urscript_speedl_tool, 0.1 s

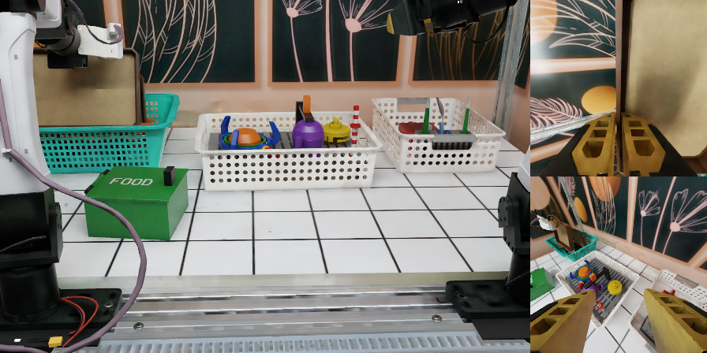R 243 114 1010, -64 36 68, 73 3 68, 59. L -367 172 1105, -8 33 94, 1 94 -33, 3. Camera 403, 0 37 93, 100 0 0

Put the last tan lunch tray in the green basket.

speedl(in_tool([0.000, 0.000, 0.000, 0.00, 0.00, 0.00]), a=5) # right
rq_move(90) # right
speedl(in_tool([-0.002, 0.011, 0.013, 0.00, 0.00, 0.00]), a=5) # left
rq_move(255) # left
